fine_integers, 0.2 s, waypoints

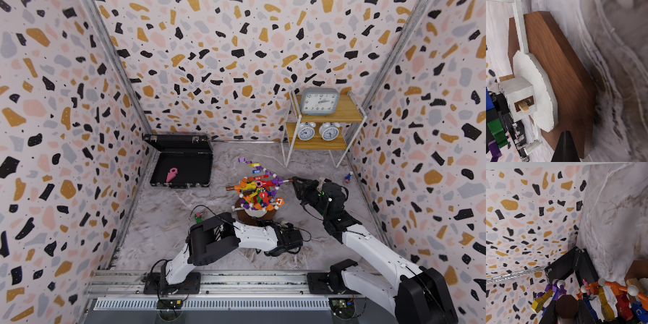R 328 -165 208, 86 44 -27, -27 -6 -96, 15. L 221 -36 33, 74 16 -65, -64 -12 -76, 0. Camera -129 62 879, 64 -2 -77, 0 -100 2
32844,-16479,20787,-15845,10498,-7105,1546,22074,-3585,3318,-18401,15029,-6789,0

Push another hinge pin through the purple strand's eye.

32857,-16476,20797,-15872,10481,-7124,1330,22054,-3317,1627,-18395,15124,-6354,0
